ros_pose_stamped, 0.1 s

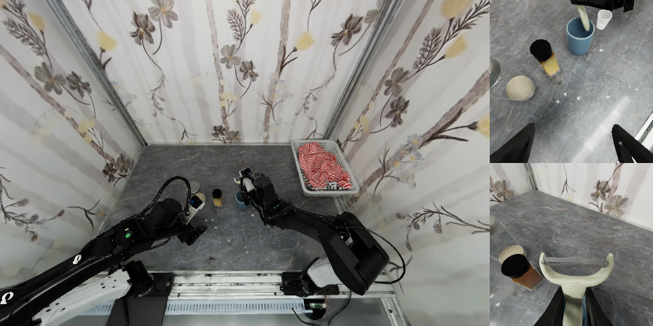R 353 -59 143, 73 52 -45, 58 -81 1, 22. L 189 117 153, 46 -47 -76, -71 -70 1, 88. Camera -58 -59 804, 63 -1 -77, -1 -100 1
right_pose: {position: {x: 0.3526, y: -0.0591, z: 0.1425}, orientation: {x: -0.811, y: -0.263, z: -0.500, w: 0.156}}
right_gripper: {position: 0.0217}
left_pose: {position: {x: 0.1886, y: 0.1173, z: 0.1535}, orientation: {x: 0.866, y: -0.360, z: 0.320, w: 0.136}}
left_gripper: {position: 0.0878}

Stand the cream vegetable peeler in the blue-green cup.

right_pose: {position: {x: 0.3567, y: -0.0583, z: 0.1222}, orientation: {x: -0.785, y: -0.256, z: -0.539, w: 0.166}}
right_gripper: {position: 0.0000}
left_gripper: {position: 0.0881}
